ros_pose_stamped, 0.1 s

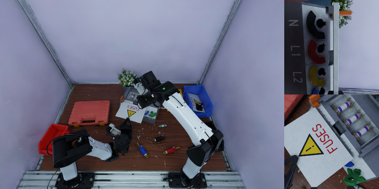R 330 -64 291, 45 33 -83, 59 -81 0, 31. L 296 28 141, 100 -6 -5, 5 -1 100, 4. Camera -117 -69 877, 64 1 -77, 0 -100 -1
right_pose: {position: {x: 0.3295, y: -0.0644, z: 0.2914}, orientation: {x: -0.910, y: -0.294, z: -0.278, w: 0.092}}
right_gripper: {position: 0.0314}
left_pose: {position: {x: 0.2963, y: 0.0277, z: 0.1415}, orientation: {x: 0.529, y: 0.495, z: 0.476, w: 0.499}}
left_gripper: {position: 0.0038}

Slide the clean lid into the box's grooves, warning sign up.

right_pose: {position: {x: 0.3296, y: -0.0643, z: 0.2913}, orientation: {x: -0.910, y: -0.294, z: -0.278, w: 0.092}}
right_gripper: {position: 0.0322}
left_pose: {position: {x: 0.3008, y: 0.0245, z: 0.1445}, orientation: {x: 0.528, y: 0.488, z: 0.474, w: 0.509}}
left_gripper: {position: 0.0000}
